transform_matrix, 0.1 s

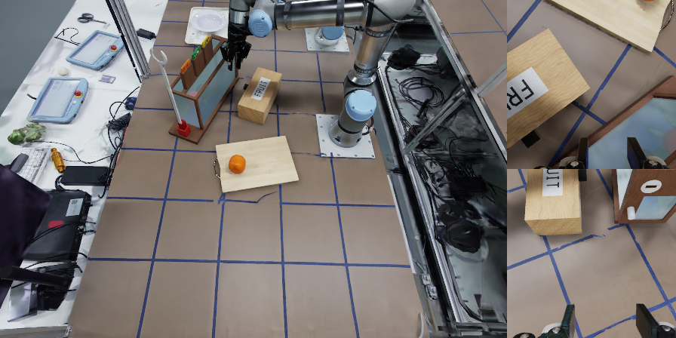R 375 -189 293, 16 39 -91, 93 -37 0, 58. L 525 217 260, 10 27 -96, 79 57 24, 38. Camera 457 1128 1017, -2 -49 -87, -100 -2 4
right matrix: 0.335 0.929 0.158 0.375 0.844 -0.371 0.388 -0.189 0.419 0.004 -0.908 0.293; gripper: 0.058
left matrix: -0.610 0.787 0.098 0.525 0.777 0.569 0.268 0.217 0.155 0.240 -0.958 0.260; gripper: 0.038

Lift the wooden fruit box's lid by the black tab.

right matrix: 0.334 0.929 0.159 0.375 0.843 -0.370 0.389 -0.189 0.420 0.003 -0.907 0.293
left matrix: -0.854 0.508 0.107 0.496 0.488 0.716 0.499 0.142 0.177 0.479 -0.860 0.176
